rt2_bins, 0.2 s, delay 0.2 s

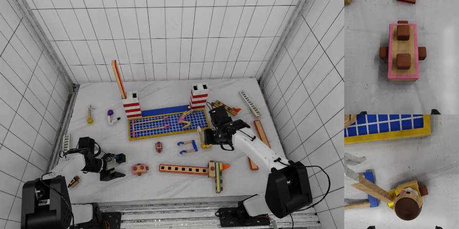R 312 -198 101, 33 11 -94, 4 -99 -10, 53. L 204 209 44, 8 -68 -72, -99 -13 1, 52. Camera -99 -2 933, 55 -2 -83, -4 -100 0

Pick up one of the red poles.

0 132 105 125 128 116 124 110 128 128 129 127 128 128 110
